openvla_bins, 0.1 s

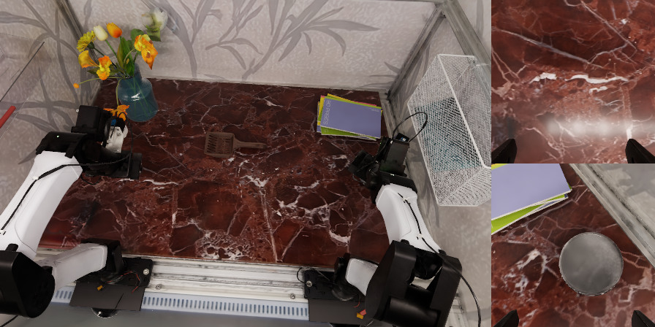R 369 16 864, 30 -14 94, 83 52 -18, 90. L -327 14 807, 1 18 98, 100 5 -2, 89. Camera 860, 2 -53 -85

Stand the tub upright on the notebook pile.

130 132 129 127 129 125 255 128 128 128 128 128 128 241
